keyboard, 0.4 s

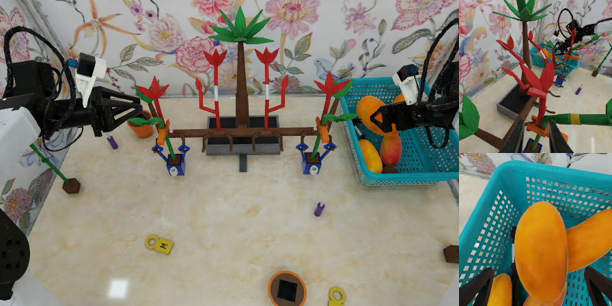R 402 588 544, -19 71 67, 97 2 26, 93. L -226 428 450, 92 20 34, 38 -15 -91, 27. Camera 710, -4 80 59, 100 5 0

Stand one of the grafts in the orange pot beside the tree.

L> d29 f11 w12 j1 x1
